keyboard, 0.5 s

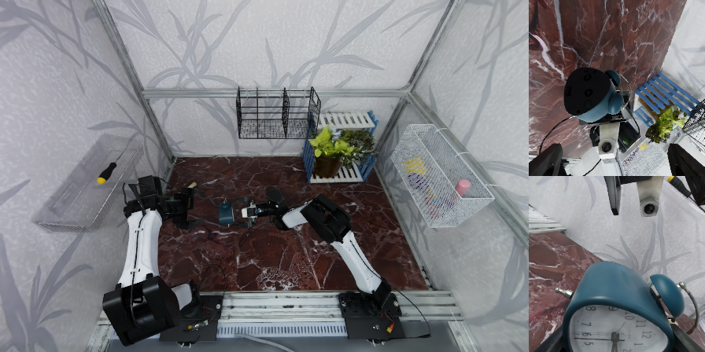R -134 767 452, -99 -1 -16, -13 -55 82, 79. L -233 657 416, 51 69 52, 5 -62 78, 92. Camera 874, 0 76 65, 100 1 0

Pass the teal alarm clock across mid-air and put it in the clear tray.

R> a11 r5 w1 q1 j3 x40 L> d3 f11 k1 q2 l3
